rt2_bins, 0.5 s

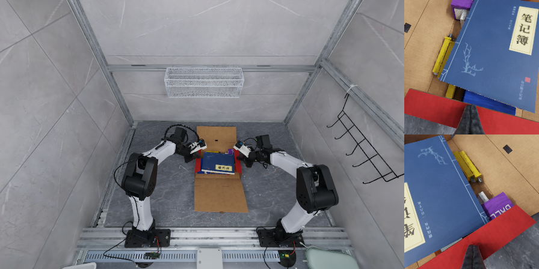R 383 -153 79, 36 58 -73, 85 -52 1, 0. L 389 77 84, 14 -67 -73, -98 -21 1, 0. Camera -114 64 889, 64 -1 -77, 0 -100 1

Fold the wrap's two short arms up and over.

0 126 124 147 127 127 128 255 126 132 147 127 129 129 255
